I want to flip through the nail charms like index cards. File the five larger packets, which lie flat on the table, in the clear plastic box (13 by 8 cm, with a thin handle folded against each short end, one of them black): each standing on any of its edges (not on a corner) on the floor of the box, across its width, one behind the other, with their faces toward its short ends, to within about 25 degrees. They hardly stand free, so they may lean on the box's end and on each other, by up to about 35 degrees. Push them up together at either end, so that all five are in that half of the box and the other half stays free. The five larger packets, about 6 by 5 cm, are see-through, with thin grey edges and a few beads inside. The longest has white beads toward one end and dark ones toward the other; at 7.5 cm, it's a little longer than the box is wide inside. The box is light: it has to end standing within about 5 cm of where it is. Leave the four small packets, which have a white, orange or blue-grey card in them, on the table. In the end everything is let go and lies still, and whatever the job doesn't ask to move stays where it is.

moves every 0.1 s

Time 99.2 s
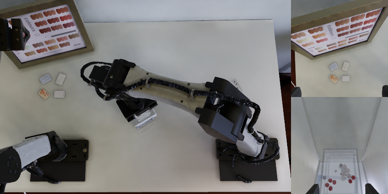C579 R493701277515596476586500551051 L413643319502590544600499497093

R500500502500500500494
R501499502
R501499502
R501499502
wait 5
R500499500500500500504
hold
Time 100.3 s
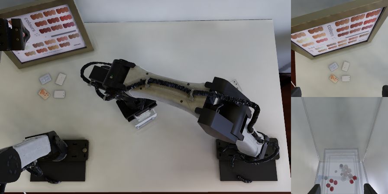C579 R493701277515596476586500551051 L413643319502590544600499497093

hold
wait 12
R500498501
R500497501
R499495502
